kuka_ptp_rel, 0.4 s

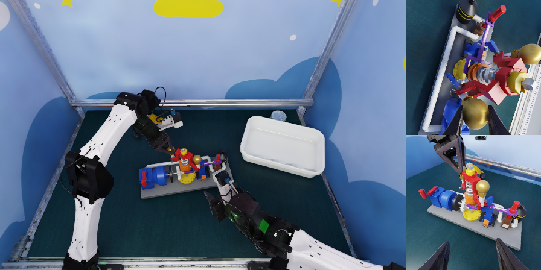R joints 56 43 29 -9 21 9, 212 -98 199, 78 51 -37, 54 -84 -1, 54. L joints -20 131 136 -92 35 38, 381 62 185, -15 -54 -83, -83 -39 41, 30. Camera -125 -58 883, 64 -1 -77, -1 -100 0

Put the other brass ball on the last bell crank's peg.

R: GRIP(54.6)
L: PTP_REL {A1 0.24, A2 -0.32, A3 -0.37, A4 1.38, A5 1.07, A6 -0.74}
L: GRIP(44.9)
